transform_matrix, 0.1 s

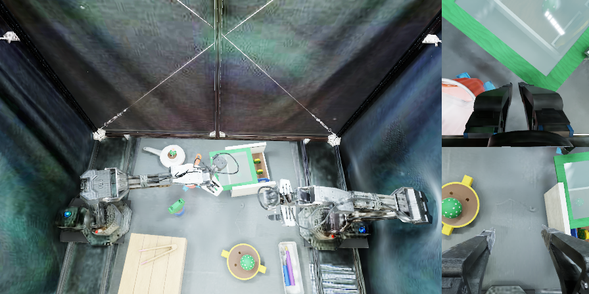R 15 -187 261, 2 55 -84, 100 4 5, 53. L 151 23 100, 23 -20 -95, -65 -76 0, 7. Camera -210 -10 1220, 43 -1 -90, 2 -100 2
right matrix: -0.064 0.998 0.021 0.015 0.836 0.042 0.547 -0.187 0.545 0.052 -0.837 0.261; gripper: 0.053
left matrix: 0.721 -0.654 0.228 0.151 -0.622 -0.756 -0.203 0.023 0.305 0.004 -0.952 0.100; gripper: 0.007

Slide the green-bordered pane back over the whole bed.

right matrix: -0.049 0.998 0.044 0.026 0.861 0.020 0.508 -0.213 0.506 0.062 -0.861 0.251; gripper: 0.054
left matrix: 0.721 -0.654 0.228 0.151 -0.622 -0.756 -0.202 0.024 0.305 0.004 -0.952 0.100; gripper: 0.008
